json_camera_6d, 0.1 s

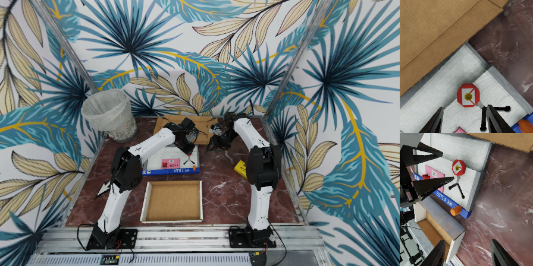R 65 92 787, -61 60 52, 74 18 65, 55. L -72 96 860, 17 44 88, 75 52 -41, 51. Camera 798, 1 -62 -78
{"right": {"position": [0.065, 0.092, 0.787], "rotation": [-0.292, -0.780, 0.553, 0.739, 0.183, 0.648], "gripper": 0.055}, "left": {"position": [-0.072, 0.096, 0.860], "rotation": [0.641, -0.729, 0.239, 0.748, 0.524, -0.407], "gripper": 0.051}}

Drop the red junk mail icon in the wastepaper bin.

{"right": {"position": [0.065, 0.092, 0.787], "rotation": [-0.291, -0.781, 0.553, 0.740, 0.183, 0.647], "gripper": 0.055}, "left": {"position": [-0.070, 0.094, 0.862], "rotation": [0.637, -0.737, 0.228, 0.750, 0.523, -0.404], "gripper": 0.051}}
